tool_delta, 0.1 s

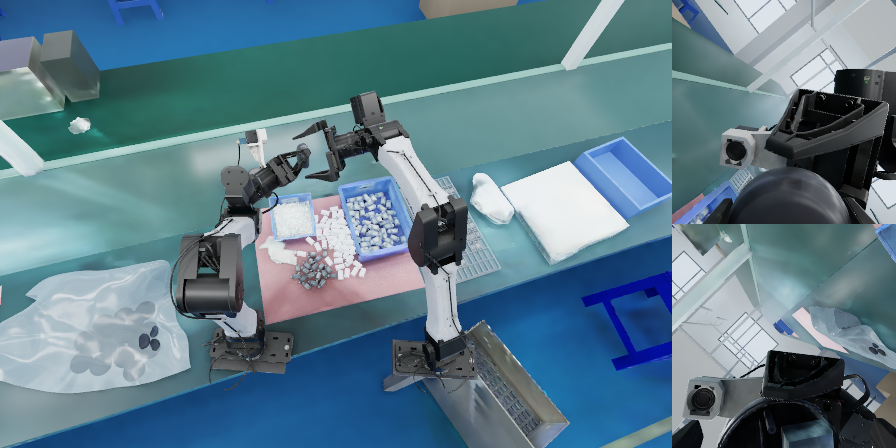R -61 685 561, -94 34 -6, 29 71 -65, 95. L -64 678 562, 77 -12 63, 30 -80 -52, 60. Camera 940, 2 88 48, 100 -2 0

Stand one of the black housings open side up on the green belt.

R496497498500501497500 L500500500500500500489
